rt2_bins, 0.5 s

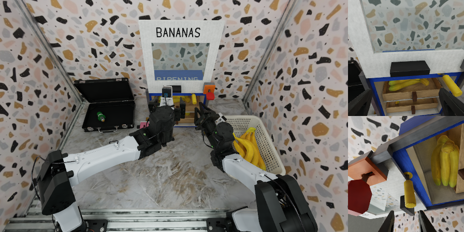R 414 -181 284, 94 32 13, -2 42 -91, 35. L 407 -47 339, 100 -8 -5, -8 -100 1, 94. Camera -60 -57 795, 64 -2 -77, -1 -100 1

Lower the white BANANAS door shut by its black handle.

0 128 128 127 128 128 128 162 138 127 128 129 128 128 1
